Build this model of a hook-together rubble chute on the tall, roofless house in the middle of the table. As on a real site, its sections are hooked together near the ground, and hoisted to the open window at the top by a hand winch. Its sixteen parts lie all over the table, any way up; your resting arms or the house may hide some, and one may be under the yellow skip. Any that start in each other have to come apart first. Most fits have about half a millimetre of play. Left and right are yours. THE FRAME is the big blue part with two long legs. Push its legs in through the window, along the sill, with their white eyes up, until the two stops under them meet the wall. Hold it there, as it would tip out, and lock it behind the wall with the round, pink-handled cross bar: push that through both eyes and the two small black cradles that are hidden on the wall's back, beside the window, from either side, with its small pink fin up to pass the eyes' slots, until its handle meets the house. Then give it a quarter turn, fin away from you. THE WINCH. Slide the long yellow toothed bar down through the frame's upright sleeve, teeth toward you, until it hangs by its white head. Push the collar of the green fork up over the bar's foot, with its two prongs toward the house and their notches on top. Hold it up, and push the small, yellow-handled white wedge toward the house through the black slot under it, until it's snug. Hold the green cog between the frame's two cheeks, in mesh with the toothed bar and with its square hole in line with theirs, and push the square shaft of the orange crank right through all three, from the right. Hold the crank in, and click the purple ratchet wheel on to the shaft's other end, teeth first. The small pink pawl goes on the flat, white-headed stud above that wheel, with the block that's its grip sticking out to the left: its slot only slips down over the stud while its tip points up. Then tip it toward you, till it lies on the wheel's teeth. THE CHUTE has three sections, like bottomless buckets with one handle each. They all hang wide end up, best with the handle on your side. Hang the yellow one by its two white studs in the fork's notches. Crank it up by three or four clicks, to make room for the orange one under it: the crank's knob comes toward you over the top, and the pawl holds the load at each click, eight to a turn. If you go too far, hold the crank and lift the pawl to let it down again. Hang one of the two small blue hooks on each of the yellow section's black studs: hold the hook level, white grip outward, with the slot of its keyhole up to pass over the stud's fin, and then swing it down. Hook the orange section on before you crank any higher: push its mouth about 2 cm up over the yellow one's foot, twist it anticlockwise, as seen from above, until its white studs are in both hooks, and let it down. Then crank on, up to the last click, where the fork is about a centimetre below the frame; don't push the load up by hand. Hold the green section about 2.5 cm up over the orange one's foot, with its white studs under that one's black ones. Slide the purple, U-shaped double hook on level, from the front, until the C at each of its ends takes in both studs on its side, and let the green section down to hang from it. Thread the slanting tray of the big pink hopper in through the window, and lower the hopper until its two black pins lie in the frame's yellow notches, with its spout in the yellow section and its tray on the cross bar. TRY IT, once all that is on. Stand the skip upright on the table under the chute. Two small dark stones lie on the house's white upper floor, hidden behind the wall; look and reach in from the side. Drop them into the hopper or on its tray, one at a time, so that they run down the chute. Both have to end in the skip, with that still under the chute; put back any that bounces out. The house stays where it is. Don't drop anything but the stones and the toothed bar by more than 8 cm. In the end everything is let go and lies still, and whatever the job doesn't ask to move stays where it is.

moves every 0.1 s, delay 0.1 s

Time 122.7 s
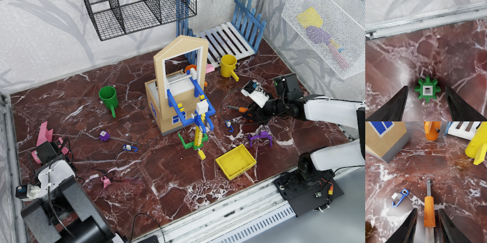C559 R554708382444574538558501582040 L399714304460592493478498598070

R501503502500500498495 L502505500499501499494
R501502503501500498491 L502505501500502499490
R501502503501501498493 L502504502500502499494
R501501503501501498467 L502504502500502499460
R501500503501501498470 L502503503500502499460
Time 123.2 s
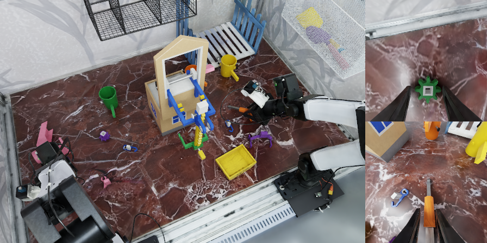C559 R554708382445574538558501581023 L399714304461592493478498598053

R500500502501500499484 L502503502500502499460
R500500502501500499484 L502503502500502499460
R500500502501500499484 L502503502500502499460
R502494498498500499490 L504495499499502498490
R503489495496500498490 L506488496497501497490
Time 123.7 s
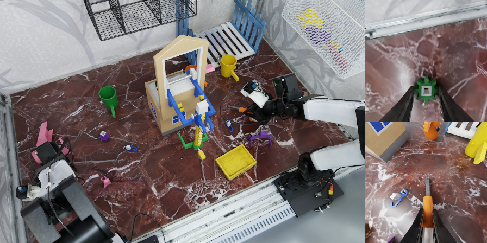C559 R554709383445574539558500581017 L399714304461592493478499598046

R502479497498500499490 L503479499499501498490
R499470501502500501490 L500471503502501500490
R499475501 L497473506503501502490
R499485499 L498481505503501502490
R500494496 L501490503
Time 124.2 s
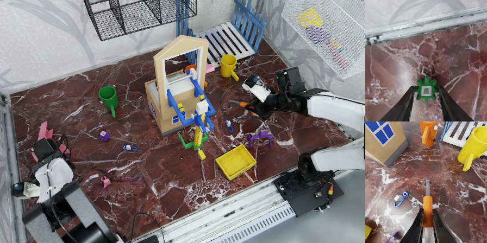C559 R554702384446574541559498581017 L399709304461592492478499598046

R500496495 L501492502
R499495497 L500492502
R499494498 L500492503
R498494499 L500492503
R498494499 L499493504
